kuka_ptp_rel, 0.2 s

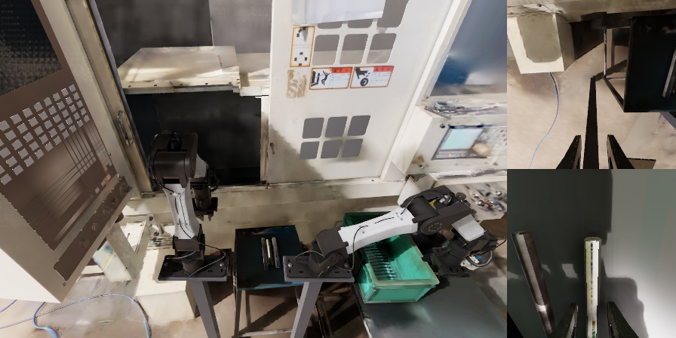R joints -82 158 115 -44 1 6, 69 -689 17, 0 -5 -100, -100 -3 1, 29. L joints 1 95 37 -30 0 -3, 232 199 127, 4 1 -100, 6 -100 0, 26. Camera -410 1 890, 78 1 -62, 1 -100 0

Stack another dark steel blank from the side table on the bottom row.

R: PTP_REL {A1 0.03, A2 0.07, A3 0.23, A4 -0.16, A5 0.00, A6 0.02}
R: GRIP(30.3)
